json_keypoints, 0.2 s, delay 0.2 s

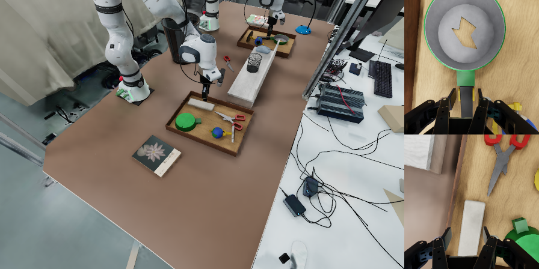R 448 -403 89, -1 0 -100, 30 -95 0, 63. L 537 557 31, 0 0 -100, 25 -97 0, 44. Camera 839 -1129 866, -29 49 -82, 87 49 -1
{"right": {"points": [449.2, -403.0, 209.4, 435.6, -363.4, 89.6, 460.6, -442.0, 89.2]}, "left": {"points": [536.6, 557.0, 151.2, 544.9, 525.6, 31.3, 529.0, 587.6, 31.1]}}

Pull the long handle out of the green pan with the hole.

{"right": {"points": [461.7, -465.0, 214.0, 444.3, -427.7, 94.1, 477.8, -502.4, 93.9]}, "left": {"points": [536.6, 556.9, 151.3, 545.1, 525.3, 31.4, 529.0, 587.9, 31.2]}}
